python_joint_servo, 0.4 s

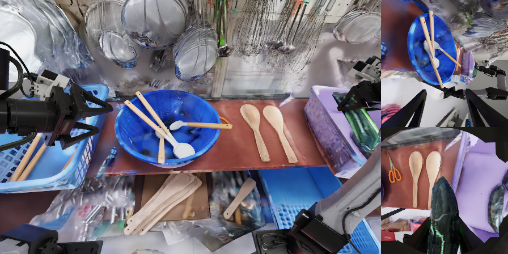R joints -45 111 116 -87 -21 -43, 320 -538 207, 34 18 -92, 3 -98 -18, 47. L joints -14 49 61 -52 31 -48, 219 170 277, 51 -65 -57, 9 -62 78, 73. Camera -69 -5 558, 67 -6 -74, -6 -100 3
right.servo_j([-0.778, 1.945, 2.030, -1.521, -0.365, -0.757])
right.gripper.move(0.047)
left.servo_j([-0.245, 0.862, 1.069, -0.907, 0.545, -0.841])
left.gripper.move(0.073)

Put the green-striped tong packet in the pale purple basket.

right.servo_j([-0.878, 2.193, 2.110, -1.355, -0.204, -0.998])
right.gripper.move(0.003)
left.servo_j([-0.240, 0.869, 1.079, -0.948, 0.560, -0.834])
left.gripper.move(0.074)
